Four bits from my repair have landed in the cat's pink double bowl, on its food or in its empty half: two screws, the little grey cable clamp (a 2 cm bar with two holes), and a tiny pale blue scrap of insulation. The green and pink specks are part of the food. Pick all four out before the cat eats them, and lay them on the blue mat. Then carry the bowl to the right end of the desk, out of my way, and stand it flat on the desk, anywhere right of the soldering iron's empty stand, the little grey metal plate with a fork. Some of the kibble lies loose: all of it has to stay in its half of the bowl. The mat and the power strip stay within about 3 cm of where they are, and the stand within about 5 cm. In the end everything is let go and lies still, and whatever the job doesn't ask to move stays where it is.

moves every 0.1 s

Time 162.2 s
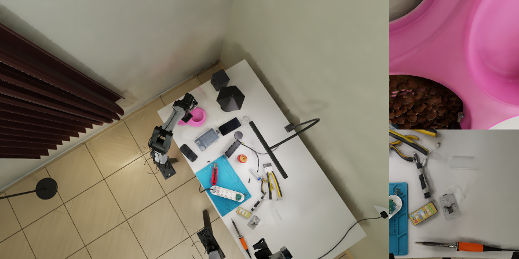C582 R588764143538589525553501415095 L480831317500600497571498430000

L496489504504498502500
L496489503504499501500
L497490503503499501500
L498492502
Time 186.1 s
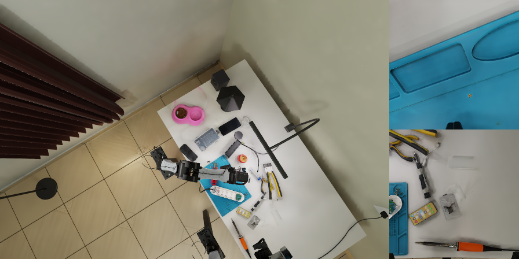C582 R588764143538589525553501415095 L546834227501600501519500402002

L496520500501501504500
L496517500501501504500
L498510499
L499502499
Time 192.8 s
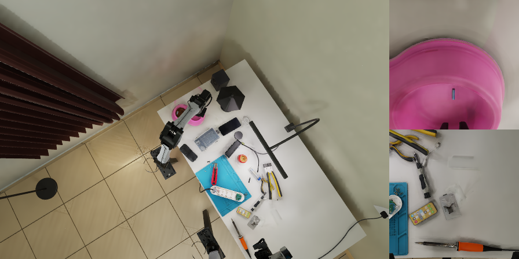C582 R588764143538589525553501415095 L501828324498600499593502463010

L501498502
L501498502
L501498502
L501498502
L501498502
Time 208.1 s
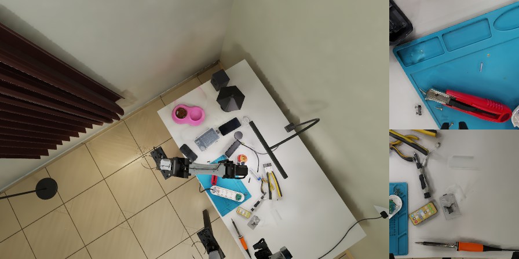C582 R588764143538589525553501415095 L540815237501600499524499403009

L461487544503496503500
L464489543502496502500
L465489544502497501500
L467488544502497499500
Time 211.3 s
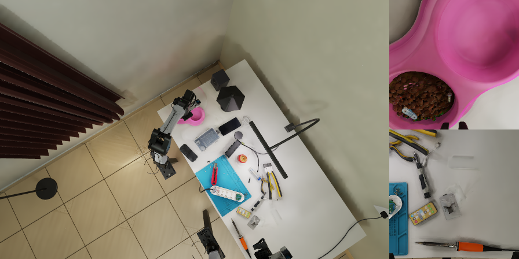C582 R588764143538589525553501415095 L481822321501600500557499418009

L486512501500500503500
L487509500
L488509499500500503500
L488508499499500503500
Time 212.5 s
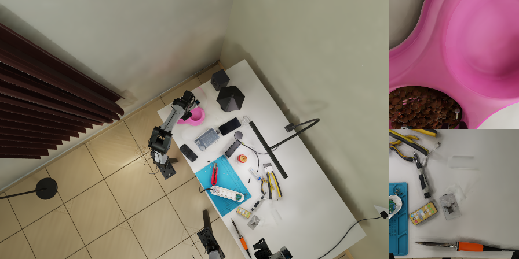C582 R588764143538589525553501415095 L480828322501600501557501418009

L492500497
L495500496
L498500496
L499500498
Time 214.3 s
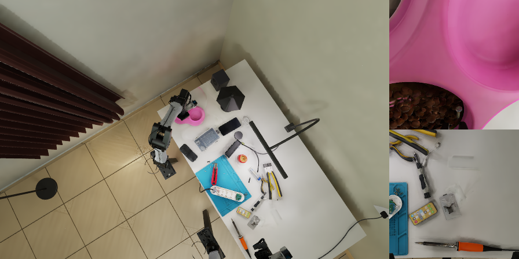C582 R588764143538589525553501415095 L477831320504599489557489419009

L507500498
L507500498
L507500498
L506500498
L505500499
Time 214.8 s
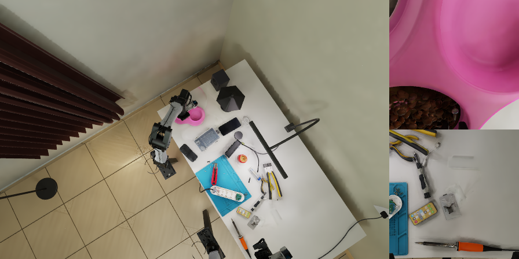C582 R588764143538589525553501415095 L478831319506599489556487418009

L503500500
L502500500
hold
hold
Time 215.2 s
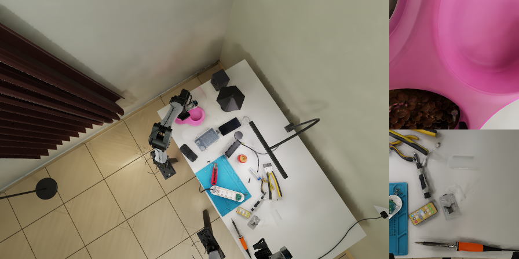C582 R588764143538589525553501415095 L479831319507599488556487418009

hold
L501501500
L502501500
L501503500
L500505500
L500506500
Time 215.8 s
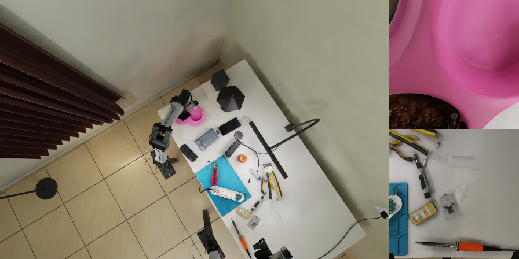C582 R588764143538589525553501415095 L479831319507599489556487419009

L499507499
L499507499
L498507499
L498506499
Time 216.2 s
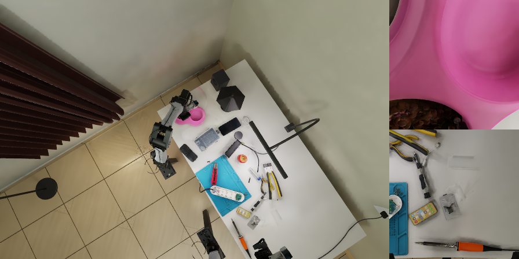C582 R588764143538589525553501415095 L479832319507599489557487419009

L498505499
L498504499
L498504499
L498504499
L498504499
L498504499
L498503499
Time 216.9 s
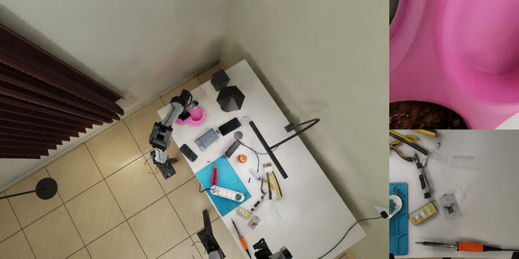C582 R588764143538589525553501415095 L479833319507599489557487419009

L498503499
L498502499
L498502499
L498502499
L498502499
L498502499
L498502499
L498502499
L498502499
L498502499
L498502499500500501495
L497502500500500501495
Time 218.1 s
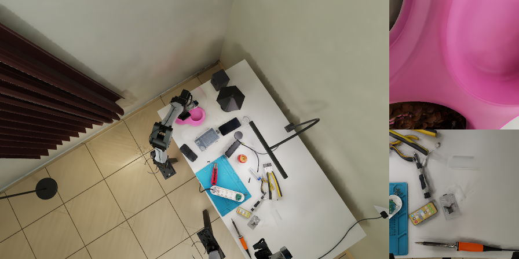C582 R588764143538589525553501415095 L479833320507599490557488418004

L498502499
L498501498
L498501498
L498501498499500500508
L498501498
L498501498
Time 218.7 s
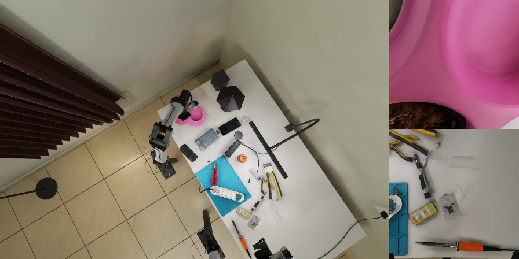C582 R588764143538589525553501415095 L479833320507599490557488418004

L498501498
L498501498
L498501498
L498501498
L498501498
L498501498
L499501498
L498495499500500501500
L497488500
L496476501503500502500
L495465502504500504500
L495451501507500505500
L498439502511500505500
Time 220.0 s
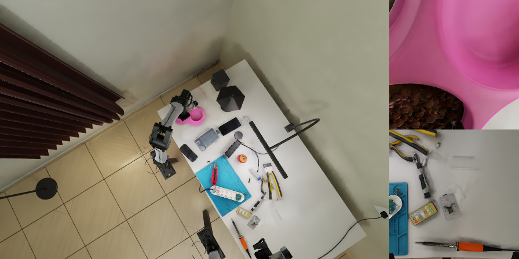C582 R588764143538589525553501415095 L478829319502599489557489418004

L503435495513500504500
L505438486512499504500
L507450475508499503500
L508460468506498501500
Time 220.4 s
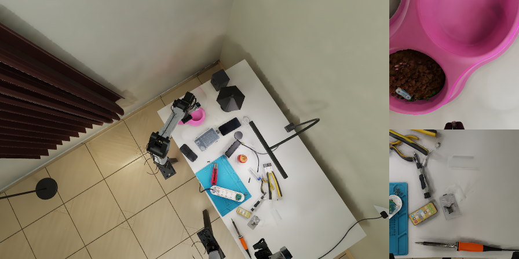C582 R588764143538589525553501415095 L481816313499600497555498416004

L509472463504497501500
L509480459503497500500
L510484460503496500500
L511485462504496499500
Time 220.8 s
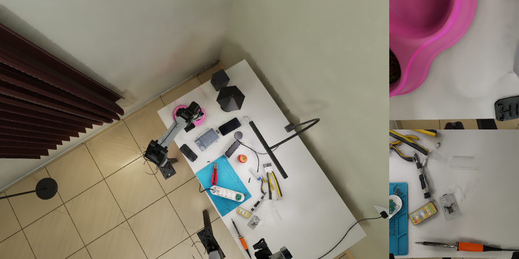C582 R588764143538589525553501415095 L485814299497600496554498416004

L512484463505496498500
L512484463505495498500
L513485464505495498500
L513486465504495498500
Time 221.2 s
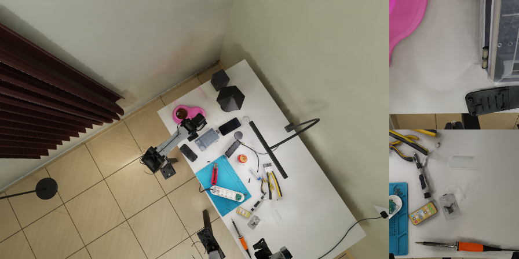C582 R588764143538589525553501415095 L490814286497600497553499415004

L513487464504495498500
L512487464504494498500
L512487463504494497500
L512487464504494497500
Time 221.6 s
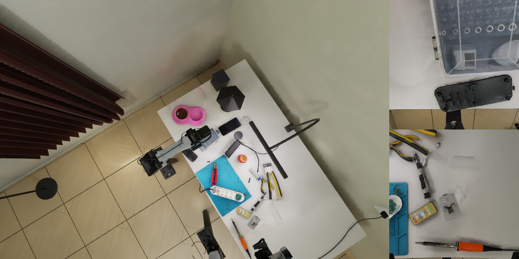C582 R588764143538589525553501415095 L495814273496600498553500415004

L512488464503494497500
L513488464503493497500
L512488463503493497500
L512488463503493496500
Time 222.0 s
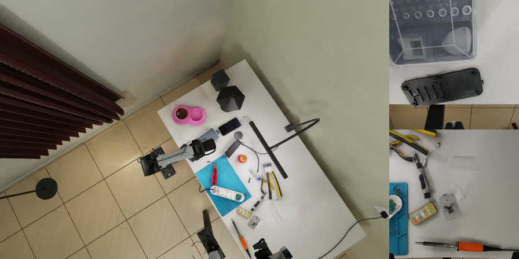C582 R588764143538589525553501415095 L499814259495600499552502415004

L513488464503493496500
L513488464502493496500
L515489464502493496500
L517489464502493495500
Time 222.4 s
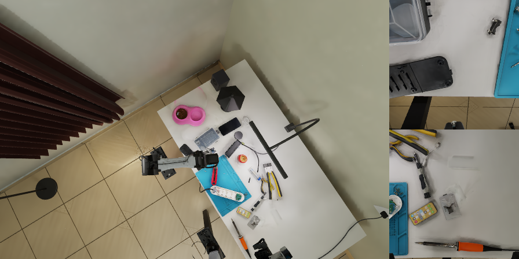C582 R588764143538589525553501415095 L501815246494600500553503415004

L520490464502493495500
L524489464501493494500
L525492465501493493500
L524496465501493493500
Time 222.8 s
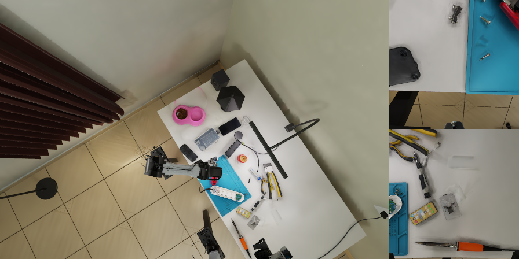C582 R588764143538589525553501415095 L505817233493600501554505416004

L521506471500494493500
L520514476500494493500
L516522487499495493500
L510527494500496494500
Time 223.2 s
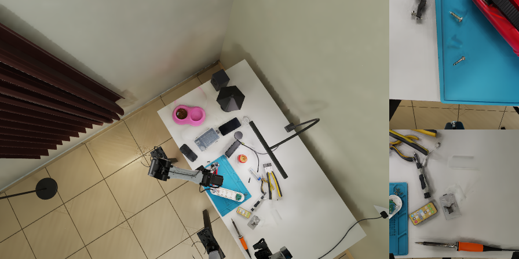C582 R588764143538589525553501415095 L507825226493600502556505417004

L509518498500497494500
L512512498499498493500
L514509498499498493500
L512507498499499494500
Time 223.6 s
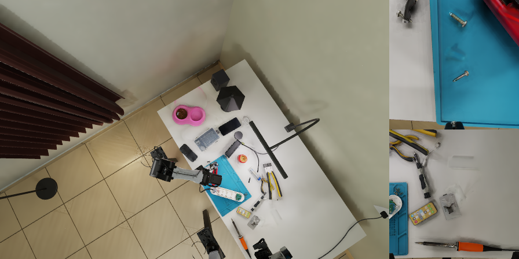C582 R588764143538589525553501415095 L507832226494600502557505418004

L510507499500499495500
L510504499500499495500
L510503499500499495500
L509501499500499496500
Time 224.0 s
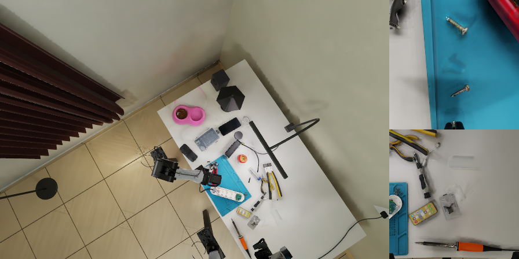C582 R588764143538589525553501415095 L508837226495600501557504418004

L509500499500499496500
L508500499500499496500
L508501500500499496500
L507501500500499496500
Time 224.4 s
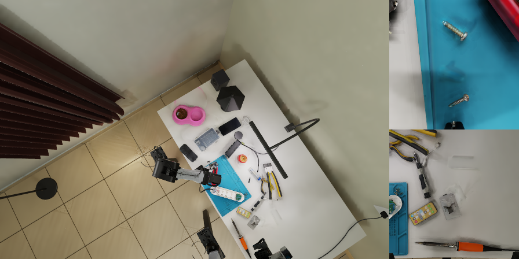C582 R588764143538589525553501415095 L508839226495600501557504418004

L507499500500499497500
L506499500500499497500
L506499500500499497500
L506499500500499497500
L506499500500499497500
L506499500500499497500
L506499500500499497500
L506499500500499497500
L506499500500499497500
L506499500500499497500
L506499500500499497500
L506499500500499497500
L506499500500499497500
L506498500500499497514
L506498500500499497506
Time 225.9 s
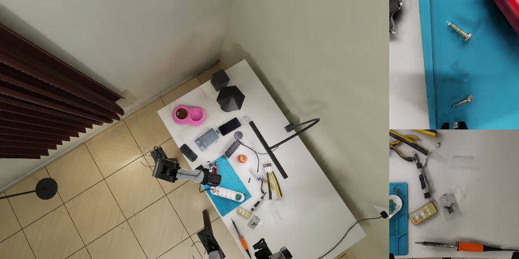C582 R588764143538589525553501415095 L508839226495600503557505418011

L507490499500499497500
L508483497499499496500
L507469498499499496500
L508456498499499496500
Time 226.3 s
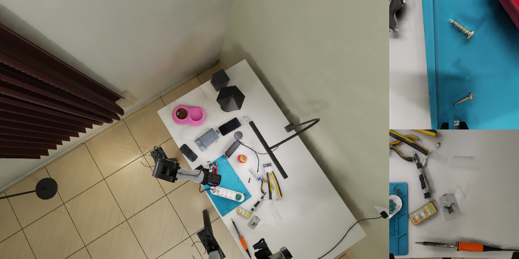C582 R588764143538589525553501415095 L507837226494600502557505418010

L508443502499499495500
L506438506499499495500
L497441516500498497500
L490447524500497499500
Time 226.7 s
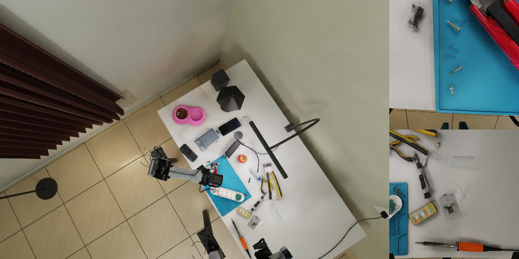C582 R588764143538589525553501415095 L509824228497600501559502419010

L485455533501495499500
L483461537501493498500
L483469540500493498500
L483475542501493497500
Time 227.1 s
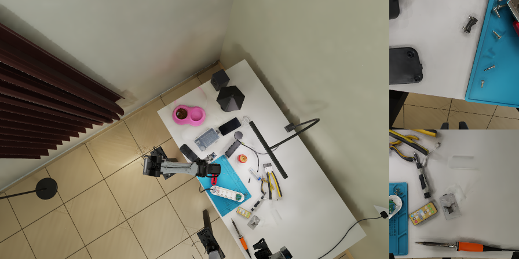C582 R588764143538589525553501415095 L505816239497600500567503426010

L482481542501494498500
L479486541501495498500
L479487541501496498500
L480488541501496497500
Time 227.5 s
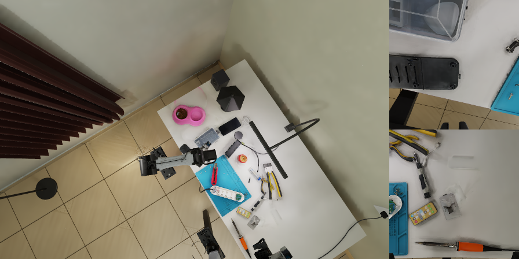C582 R588764143538589525553501415095 L499815253496600499575503434010

L482487541502496497500
L482488540502497497500
L482488540502497497500
L481488541502497497500
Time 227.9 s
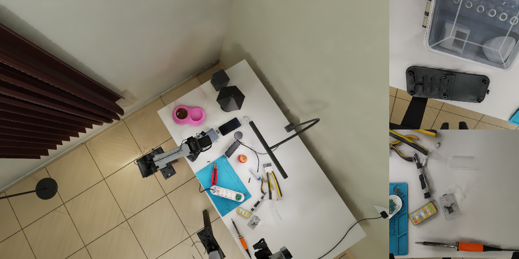C582 R588764143538589525553501415095 L493815266496600498581502442010

L481488541502497497500
L482488541503497497500
L484488541503497497500
L487488543503497497500
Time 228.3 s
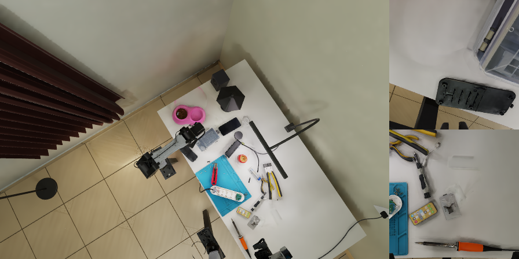C582 R588764143538589525553501415095 L486815278496600497586502449010

L489486546504497497500
L489485547505497497500
L489485547505497497500
L488485548506496497500
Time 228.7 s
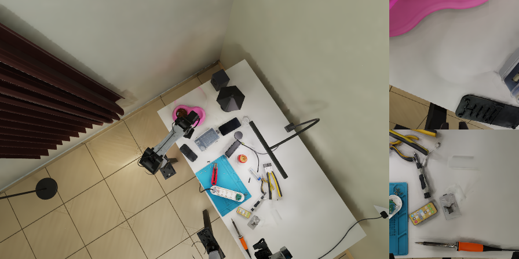C582 R588764143538589525553501415095 L481816291496600495590501457010

L487485549506496497500
L486485549506495497500
L486485550506495498500
L486486549506495498500
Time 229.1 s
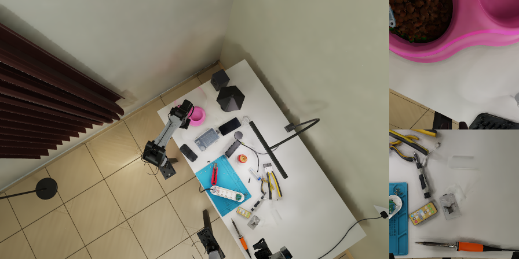C582 R588764143538589525553501415095 L476816305497600495594501465010

L485488548506495498500
L484489548506495499500
L484495547506494499500
L485499545506493499500
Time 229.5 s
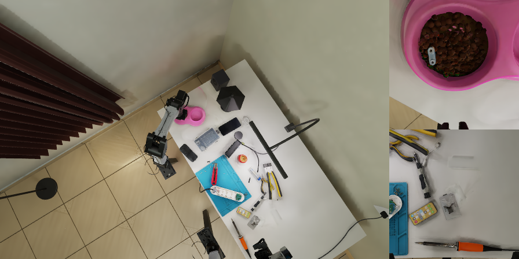C582 R588764143538589525553501415095 L471818317498600495596501473010

L489497533505495499500
L492499527506498499500
L496500523507500499500
L496502522507500499500
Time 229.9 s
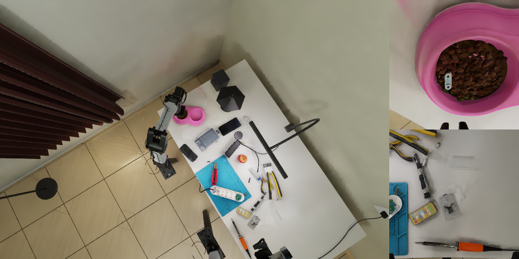C582 R588764143538589525553501415095 L469822323498600495597500477010

L495504521506500499500
L495504516505500500500
L496502512504501500500
L497501509504501500500
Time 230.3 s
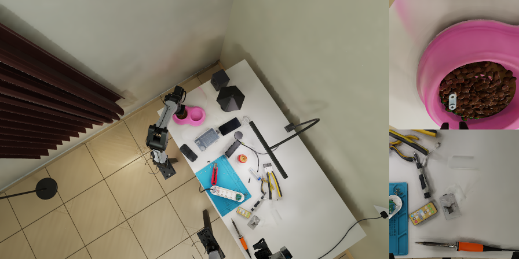C582 R588764143538589525553501415095 L469826326499600496597500477010

L497500509504501500500
L496501508504500500500
L496501509504500500500
L496499509504500500500
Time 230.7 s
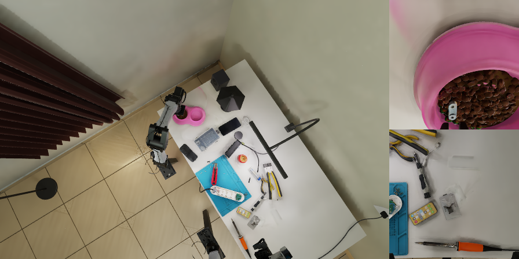C582 R588764143538589525553501415095 L468829326499600496597500477010

L496495509504500500500
L496493509504500500500
L496491508504500500500
L496491507503501500500
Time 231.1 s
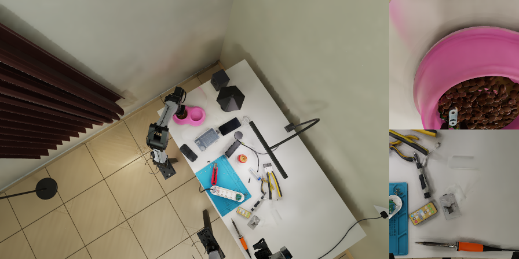C582 R588764143538589525553501415095 L468830326499600497597500477010

L496491506503501500500
L497491506503500500500
L498492506
L500492505
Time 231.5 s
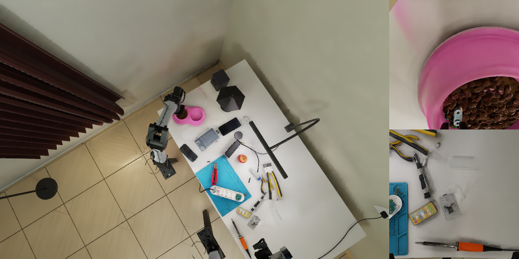C582 R588764143538589525553501415095 L468830327499600497597500477010

L500492505
L500493504
L500494502
L500495501
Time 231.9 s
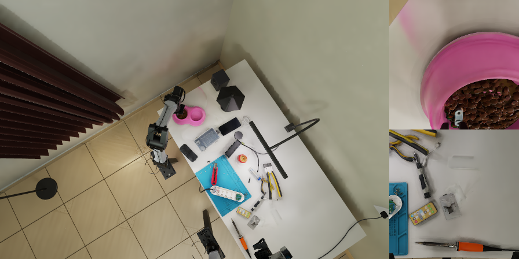C582 R588764143538589525553501415095 L468829328499600499597501477010

L500496500
L500497500
hold
hold
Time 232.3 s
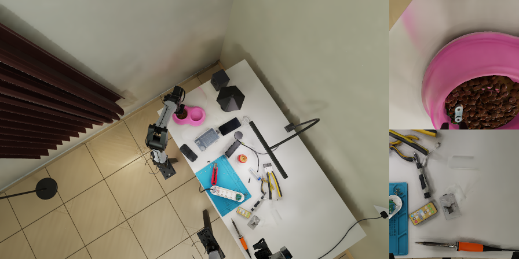C582 R588764143538589525553501415095 L468828328499600499597501477010

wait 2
L504502497500502500506
L507503494500504500506
L507507494500504500500
L505511495500503500500
